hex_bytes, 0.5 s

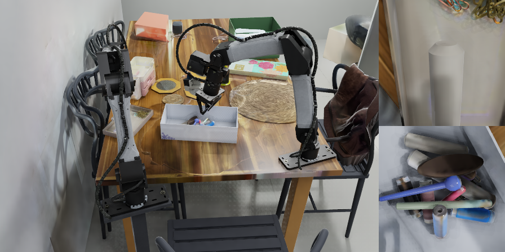R 53 765 1133, -20 98 9, 60 4 80, 30. L -274 798 1177, 1 100 4, 92 0 -39, 14. Camera 873, 0 60 80, 100 1 0

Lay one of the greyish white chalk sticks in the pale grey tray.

800800800800800800AD47F47C98277FD7FF819E63
